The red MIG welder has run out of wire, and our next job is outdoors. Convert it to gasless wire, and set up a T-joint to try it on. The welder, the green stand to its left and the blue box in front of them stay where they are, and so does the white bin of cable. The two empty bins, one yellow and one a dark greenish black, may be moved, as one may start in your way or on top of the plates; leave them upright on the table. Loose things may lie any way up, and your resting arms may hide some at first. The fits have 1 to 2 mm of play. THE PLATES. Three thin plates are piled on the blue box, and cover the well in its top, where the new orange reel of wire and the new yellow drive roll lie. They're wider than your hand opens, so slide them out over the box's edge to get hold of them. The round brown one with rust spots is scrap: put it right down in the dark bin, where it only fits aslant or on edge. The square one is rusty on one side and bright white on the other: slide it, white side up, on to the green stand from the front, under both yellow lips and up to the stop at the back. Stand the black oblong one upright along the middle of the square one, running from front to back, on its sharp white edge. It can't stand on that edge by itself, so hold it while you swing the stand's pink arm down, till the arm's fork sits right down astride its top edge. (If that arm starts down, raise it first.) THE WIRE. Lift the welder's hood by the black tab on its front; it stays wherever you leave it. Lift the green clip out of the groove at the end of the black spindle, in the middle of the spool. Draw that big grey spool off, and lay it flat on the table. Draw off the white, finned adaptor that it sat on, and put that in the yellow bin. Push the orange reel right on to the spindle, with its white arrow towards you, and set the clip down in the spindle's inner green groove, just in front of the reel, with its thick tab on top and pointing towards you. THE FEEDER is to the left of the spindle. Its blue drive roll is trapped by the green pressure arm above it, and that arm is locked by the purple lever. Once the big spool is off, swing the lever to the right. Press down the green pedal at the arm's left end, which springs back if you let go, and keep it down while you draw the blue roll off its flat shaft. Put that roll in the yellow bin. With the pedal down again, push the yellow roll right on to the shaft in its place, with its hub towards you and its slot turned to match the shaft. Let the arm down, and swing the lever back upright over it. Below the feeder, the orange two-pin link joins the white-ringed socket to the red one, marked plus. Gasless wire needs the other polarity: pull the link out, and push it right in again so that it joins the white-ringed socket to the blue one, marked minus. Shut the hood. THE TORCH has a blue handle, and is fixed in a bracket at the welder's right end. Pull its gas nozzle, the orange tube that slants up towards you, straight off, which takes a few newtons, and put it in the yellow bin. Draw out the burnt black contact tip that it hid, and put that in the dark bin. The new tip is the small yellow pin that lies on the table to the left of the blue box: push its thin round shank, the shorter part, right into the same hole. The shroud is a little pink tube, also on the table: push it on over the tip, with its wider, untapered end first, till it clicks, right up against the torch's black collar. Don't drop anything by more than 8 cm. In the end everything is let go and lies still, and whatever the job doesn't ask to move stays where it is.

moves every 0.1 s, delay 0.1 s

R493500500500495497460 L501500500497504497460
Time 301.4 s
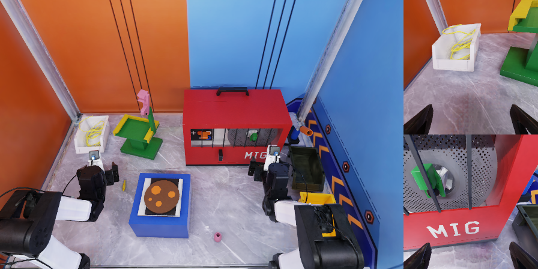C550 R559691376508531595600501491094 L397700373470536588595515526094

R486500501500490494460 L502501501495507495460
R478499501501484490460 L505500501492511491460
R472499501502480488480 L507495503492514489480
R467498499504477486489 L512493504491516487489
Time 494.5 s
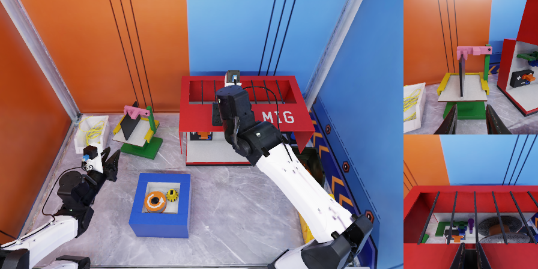C550 R516620379497534594600500503014 L422666366527500596596501473035

R501490499503500501500
R501491499503500501500
R501491499
R501492498
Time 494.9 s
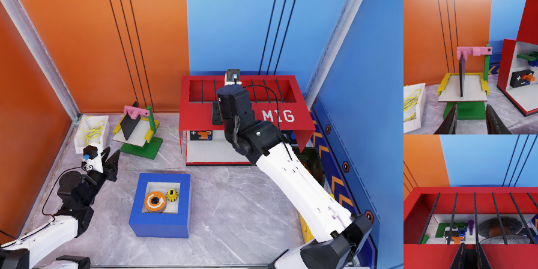C550 R516620379497533594600500503014 L422666366527500596596501473035

R501492498
R501492498
R501492498
R501493498
R501493498
R501493498
R501493498
R501493498
R501493499
R501493499
R502494499
R502494499
R501494499
R501494499
R501494499
R502494499502501501527 L500500500500500500464
R501494499502501501527 L500500500500500500464
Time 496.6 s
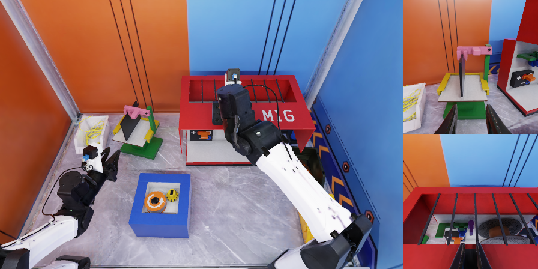C550 R516618380497531595600500503019 L422666367527500596596501473025

R501506498497500500516 L500500500500500500485
R497538502488500495500
R491557509482499492500
R491558509482499492500
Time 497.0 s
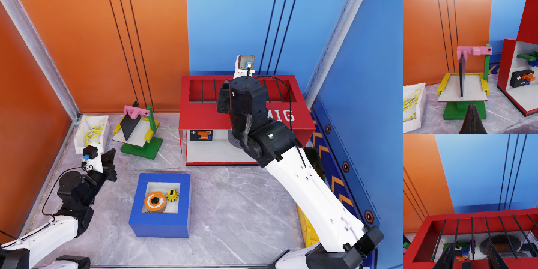C550 R518604378497516599600507502040 L422666367527500596596501473000

R496548492486499493500 L513494498502502501500
R500531474492498495500 L527487496505504502500
R503513472496498497500 L526488496505504501500
R509495468501500499500 L529482495508504502500
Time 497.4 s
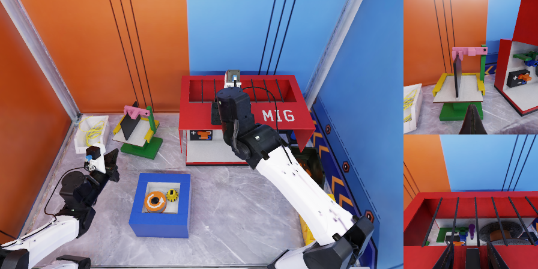C550 R515618378497528596600500503040 L427665366530499595595501470000

R514490469503502500500 L529477494509503502500
R514497469502502499500 L536475492510504502500
R511498469503502499500 L539472490511505502500
R512496470503502499500 L537468490512504501500
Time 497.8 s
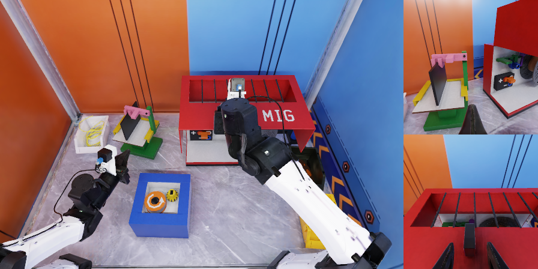C550 R517616369496524597600501504040 L438663363537495593593504463000

R512496470504502499500 L536466490513503500500
R513495470504502500500 L536464488513503499500
R513495470504503499500 L536464486512503498500
R512495471504503499500 L535464485511502497500
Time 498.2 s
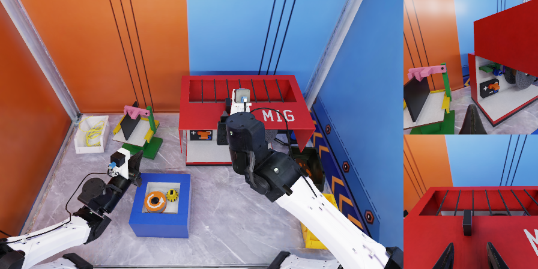C550 R518615360495520598600502505040 L450658358544488589590508457000

R513500472504503499500 L534464484511502496500
R515505472503503498500 L534466483510502496500
R516507473503503498500 L532468483509502496500
R516513480503503498500 L533467482508501495500
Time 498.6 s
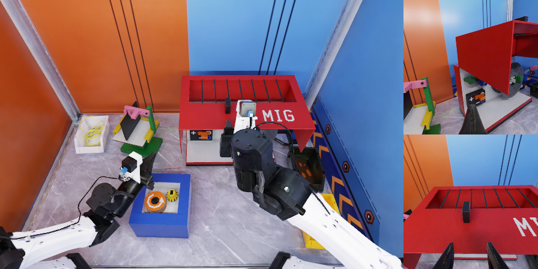C550 R520615353494516599600502505040 L461652353548481585588509452000

R516520487503503498500 L534467482507500494500
R515526492502503497500 L534468482507500494500
R513529495501502497500 L535470485505498494500
R512529497502502498500 L535471487504496495500
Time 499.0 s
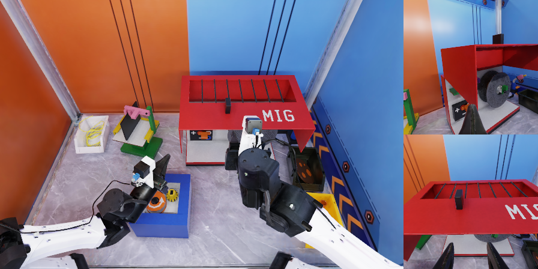C550 R524622347496513599600502504040 L475645346551474582586507449000

R512528498 L535472489503495495500
R513531499 L535476496502492495500
R514534500502501499500 L535481503500488496500
R511528500 L528486506499488497500
